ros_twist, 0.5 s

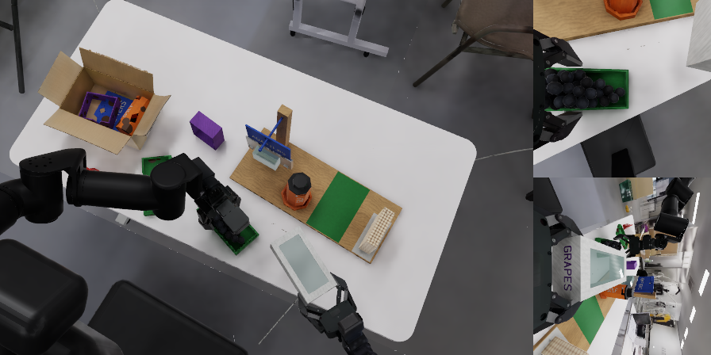R 355 -350 117, 47 84 -27, 87 -49 0, 81. L 407 -61 40, -7 -20 -98, -94 33 0, 76. Camera 188 -314 1340, 27 15 -95, 49 -87 0

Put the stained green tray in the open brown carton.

right_twist: {linear: {x: 0.017, y: 0.116, z: -0.005}, angular: {x: -0.01, y: 0.00, z: 0.10}}
right_gripper: {position: 0.041}
left_twist: {linear: {x: 0.006, y: 0.028, z: 0.095}, angular: {x: 0.02, y: -0.01, z: -0.04}}
left_gripper: {position: 0.078}
